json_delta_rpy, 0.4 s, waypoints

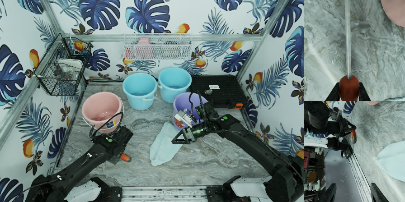R 192 -49 219, -16 85 -50, 54 -35 -76, 54. L 183 245 88, 29 16 -94, 88 -44 20, 27. Camera -133 66 902, 63 -1 -78, 0 -100 1

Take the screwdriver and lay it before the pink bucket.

{"right": {"position": {"x": 0.0, "y": 0.0, "z": -0.1}}, "left": {"position": {"x": 34.1, "y": 35.5, "z": -27.7}, "rotation": {"roll": 5.7, "pitch": 8.1, "yaw": 5.4}, "grip": 0.00}}
